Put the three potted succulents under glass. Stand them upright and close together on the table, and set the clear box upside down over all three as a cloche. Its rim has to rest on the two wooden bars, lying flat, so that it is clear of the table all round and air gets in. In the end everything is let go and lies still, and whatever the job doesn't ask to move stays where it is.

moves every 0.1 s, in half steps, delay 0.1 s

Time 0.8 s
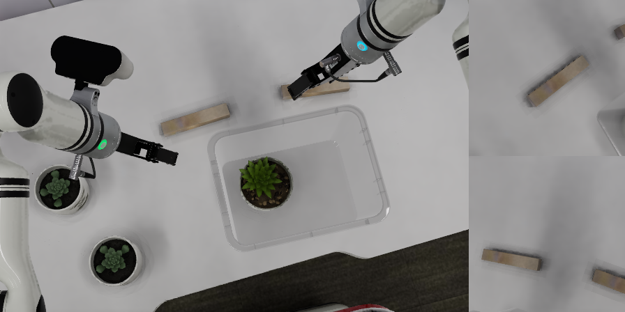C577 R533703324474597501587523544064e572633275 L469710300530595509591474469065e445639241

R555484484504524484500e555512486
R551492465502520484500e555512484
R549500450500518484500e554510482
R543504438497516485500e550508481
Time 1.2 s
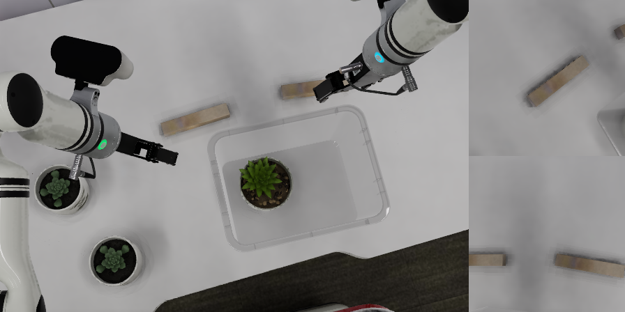C577 R541701319485599505594513531064e581635273 L469710300530595509591474469065e445639241

R541508429495512487500e548506480
R538512425495508487500e541506481
R535512428495508487500e537504482
R529510435494506490500e530502484
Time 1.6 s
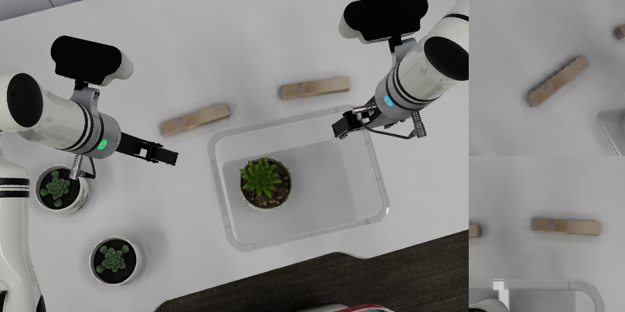C577 R549703303497600502598503522064e590636269 L469710300530595509591474469065e445639241

R523508452496504493500e523502489
R517506469497502495500e514500493
R507502487e505500497
R505500497
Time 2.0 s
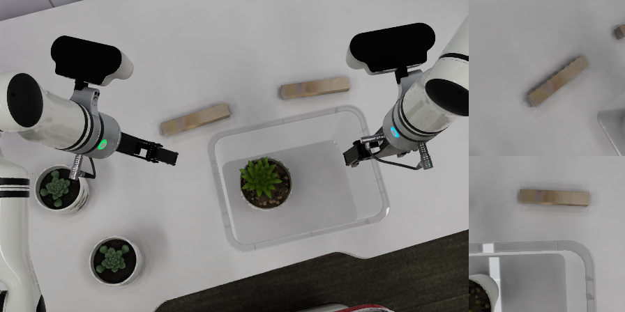C577 R552704297500600500598500520064e594636267 L469710300530595509591474469065e445639241

hold
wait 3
L488500506504500501500e495500497
L461502518511500507500e476504488
L419504530520502513500e453506475
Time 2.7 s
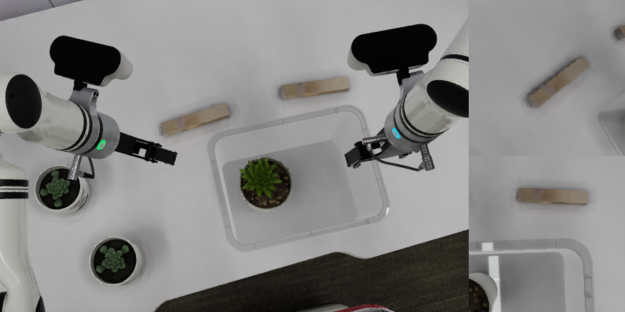C577 R553704296500600500598500520064e594637267 L467711301529595511591477467065e442639239

L385502535528504519500e431506459
L364504522531508524500e416506439
L365510497529516525500e405502422
L375520465523522526500e403494406
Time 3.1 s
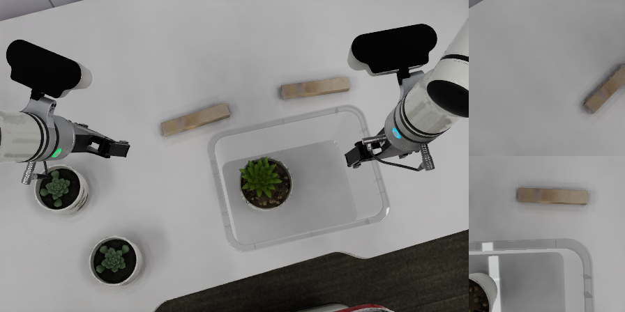C577 R553704296500600500598500520064e594637267 L448711306518595527590495458065e430640231

L402530428517526523500e408486392
L433542390509530516500e417476382
L468550357498530508500e429466381
L494550339491528502500e444458388
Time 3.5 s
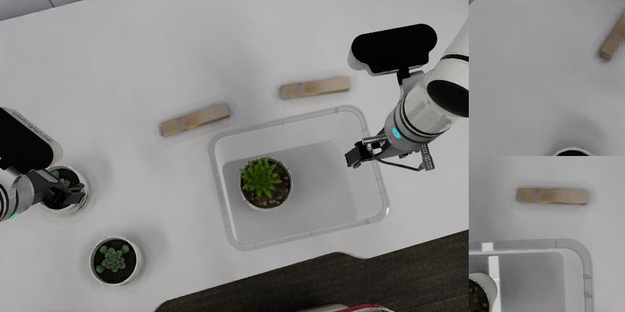C577 R553704296500600500598500520064e594637267 L433720286513594533577511437065e413636208

L516542333487524495500e458456400
L526530344488518491500e470456415
L525518374490510491500e480462434
L516508424493504494500e488476462
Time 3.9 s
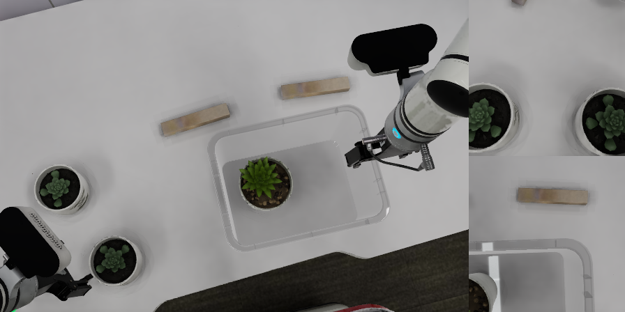C577 R553704296500600500598500520064e594637267 L439727255522595522567502426065e406629192

L504502472e495490487
L499500496
hold
hold
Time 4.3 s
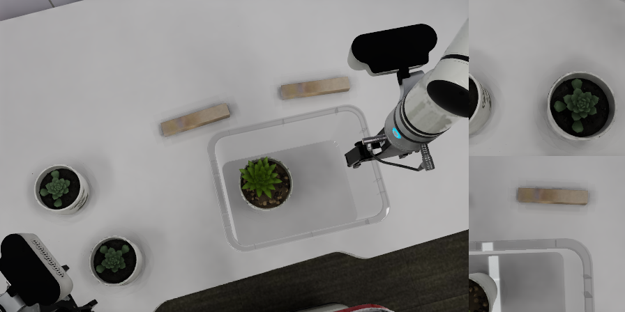C577 R553704296500600500598500520064e594637267 L440728251523595521567500425065e405627188

hold
R500508502500500500474 L502510500500500500492
R500518502500500500474 L505520503500500500492
R500524502500500500483 L509526506500500500495
R500524502 L510526511
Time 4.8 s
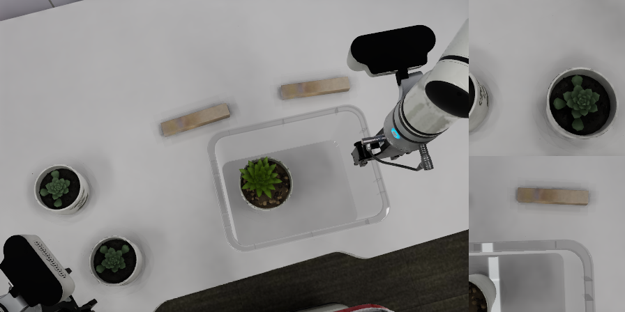C577 R553707297500600500598500520039e594637266 L440731251523595521567500425058e406629189

R500524502500500500488 L510526509
R500524500500500500488 L510526509
R498524500500500500492 L510526509
R498526500 L510524509
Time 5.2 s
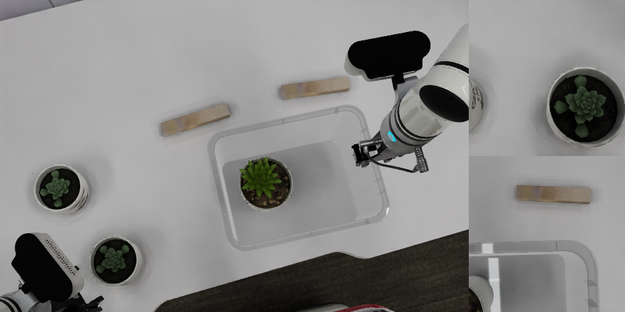C577 R553711297500600500598500521028e594638265 L441736252523595521567500425058e408632191

R498526500 L510524509
R500524500 L510526509
R500514500498500500472 L514518511
R500506500498500500472 L515508514
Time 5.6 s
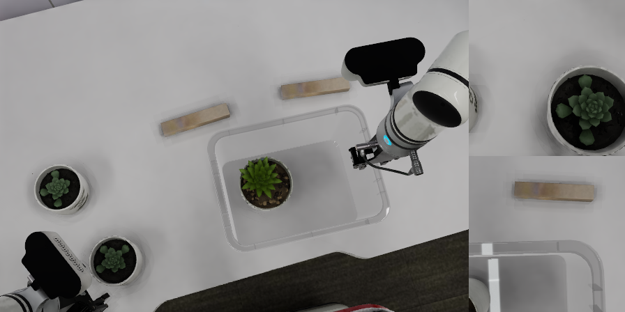C577 R553715297500600500598500520017e594639264 L443741254523595521567500425058e410635193

R498502500500500500483 L517504514
R496500499502500500489 L514506511
R496500499500500500489 L516506512
R496500501500500500489 L516506512
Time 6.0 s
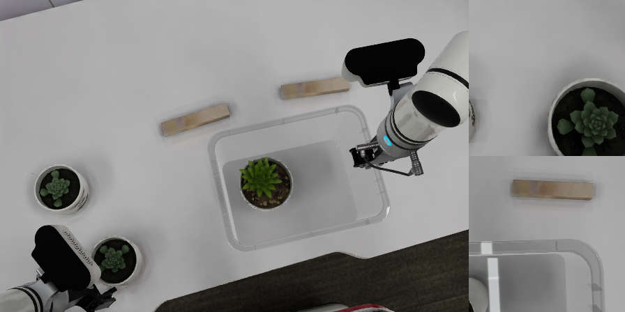C577 R553715297500600500598500520012e593639264 L445741256523595521567501425058e411637195

R500500500 L519504515
R504500501 L522502520
R508500500 L528500523
R510500500 L528500523
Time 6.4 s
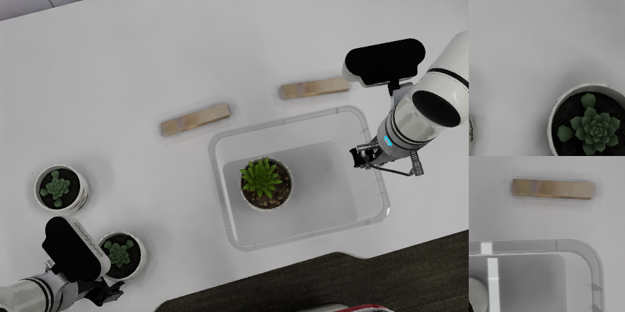C577 R554715297500600500598500521012e594639264 L449742259523595521567500426058e413639198

R512500501 L526500520
R515500499 L526500520
R518500500 L526500520
R518500500 L528500523
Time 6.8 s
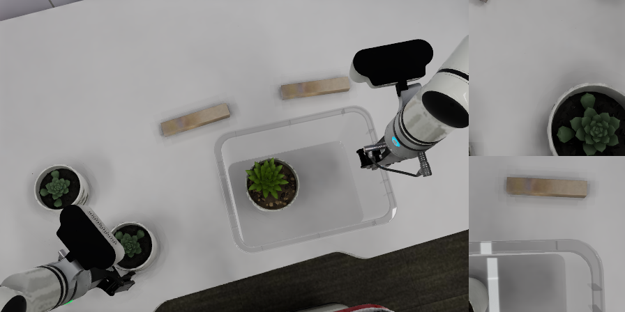C577 R556715296500600500598500521012e596639263 L453742263523595521567500426058e415641202

R518500500 L526500522
R516500500 L526498522
R516500500 L526498522
R516500500 L528498523
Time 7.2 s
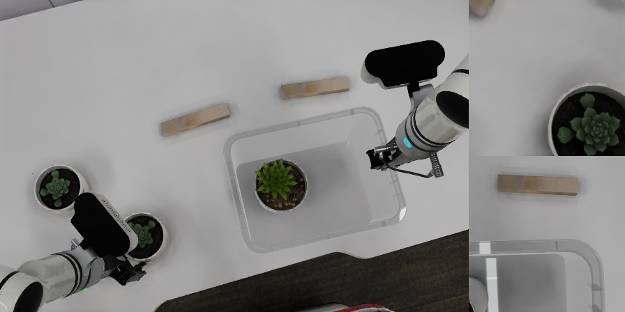C577 R560715296500600500598500521012e599639261 L457742267523595521567500425058e418642206

R518500500 L528500523
R518500500 L526500522
R518500500 L526498520
R516500500 L526498520
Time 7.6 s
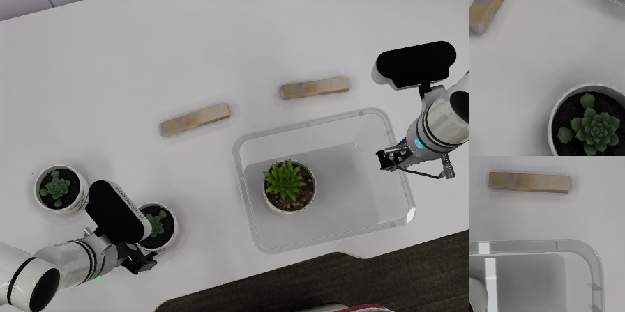C577 R563715296500600500598500521012e601638260 L462742271523595521567500425058e421644210

R516500500 L528500523
R518500500 L526500522
R518500500 L528498523
R518500500 L526498520
